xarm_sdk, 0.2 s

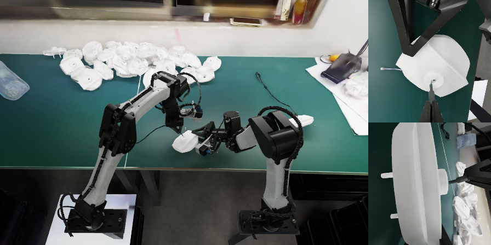R 353 -52 30, 26 89 -36, 34 27 90, 18. L 340 18 80, -25 -22 -94, -96 -2 26, 3. Camera -160 -6 880, 56 0 -83, 1 -100 0
right.set_servo_cartesian([353.2, -52.4, 30.4, 111.9, -13.4, 158.3])
right.set_gripper_position(166)
left.set_servo_cartesian([340.0, 17.7, 79.6, 164.5, -12.0, -85.3])
left.set_gripper_position(25)

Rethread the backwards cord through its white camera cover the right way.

right.set_servo_cartesian([356.7, -51.1, 30.3, 111.8, -13.1, 158.2])
right.set_gripper_position(52)
left.set_servo_cartesian([339.9, 17.5, 79.7, 164.4, -12.1, -85.3])
left.set_gripper_position(0)
